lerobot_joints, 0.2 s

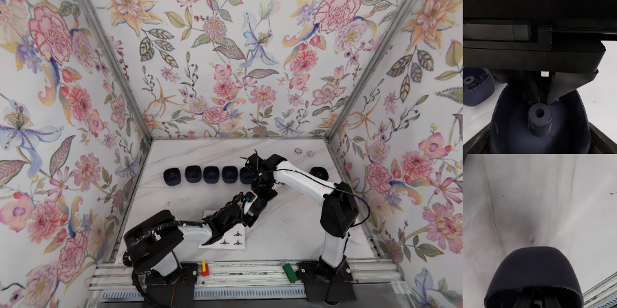R joints 40 110 93 -73 -3 96, 268 -63 119, -3 4 -100, -83 -56 0, 10. L joints -56 89 27 40 -6 -2, 241 -26 117, 60 -71 -37, -76 -65 -1, 83. Camera -126 75 910, 64 -1 -77, -2 -100 0
{"right_j1.pos": 40.2, "right_j2.pos": 109.9, "right_j3.pos": 92.7, "right_j4.pos": -73.0, "right_j5.pos": -2.9, "right_j6.pos": 95.9, "right_grip.pos": 10, "left_j1.pos": -56.2, "left_j2.pos": 88.9, "left_j3.pos": 27.1, "left_j4.pos": 39.9, "left_j5.pos": -5.9, "left_j6.pos": -2.4, "left_grip.pos": 86}

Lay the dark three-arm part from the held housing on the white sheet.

{"right_j1.pos": 40.2, "right_j2.pos": 109.3, "right_j3.pos": 97.8, "right_j4.pos": -79.0, "right_j5.pos": -2.9, "right_j6.pos": 95.8, "right_grip.pos": 0, "left_j1.pos": -56.2, "left_j2.pos": 88.9, "left_j3.pos": 27.1, "left_j4.pos": 39.9, "left_j5.pos": -5.9, "left_j6.pos": -2.4, "left_grip.pos": 74}
